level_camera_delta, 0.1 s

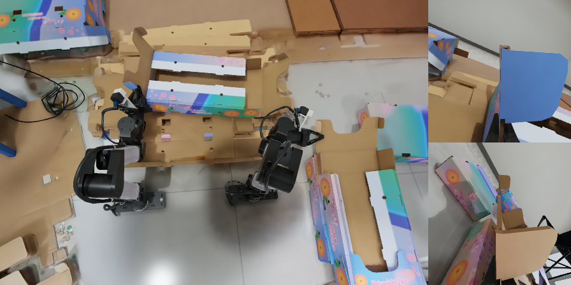R 432 844 355, 100 3 2, 3 -87 -50, 3. L -266 785 518, -1 -16 99, 91 -41 -6, 3. Camera 1017, 3 93 36, 100 -3 0

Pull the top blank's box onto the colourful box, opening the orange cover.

R496489524504492498497 L500500500500500500497
